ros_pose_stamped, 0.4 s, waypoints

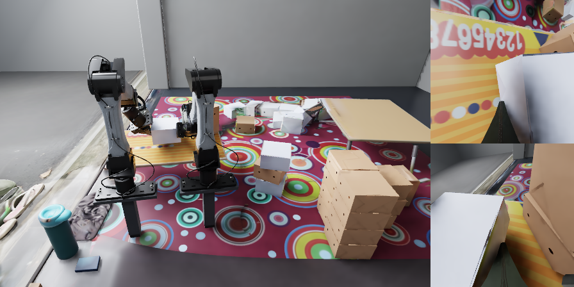R 352 -68 255, 81 33 -49, 28 -94 -17, 0. L 354 74 257, 36 -39 -85, -13 -92 37, 0. Camera -765 -50 822, 86 -14 -50, -16 -99 0
right_pose: {position: {x: 0.3519, y: -0.0678, z: 0.2545}, orientation: {x: -0.858, y: -0.081, z: -0.486, w: 0.147}}
right_gripper: {position: 0.0000}
left_pose: {position: {x: 0.3541, y: 0.0736, z: 0.2567}, orientation: {x: 0.960, y: -0.029, z: 0.196, w: 0.197}}
left_gripper: {position: 0.0000}

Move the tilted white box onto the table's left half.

right_pose: {position: {x: 0.3508, y: -0.0379, z: 0.2661}, orientation: {x: -0.847, y: -0.127, z: -0.477, w: 0.196}}
left_pose: {position: {x: 0.3573, y: 0.0571, z: 0.2818}, orientation: {x: 0.948, y: -0.044, z: 0.209, w: 0.237}}
